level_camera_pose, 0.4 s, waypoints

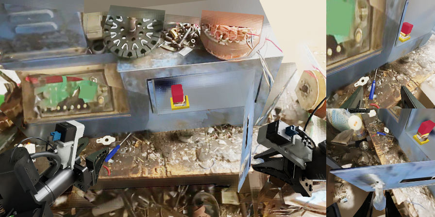R 151 528 225, -78 57 27, 33 0 94, 18. L -198 560 289, 48 37 80, 87 -5 -49, 57. Camera 712, -6 82 57, 100 8 0
R538632306422557527533500594018 L451640322548537580587495451057

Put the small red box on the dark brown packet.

R538632307423557528534499594013 L452635322556532577581499441057
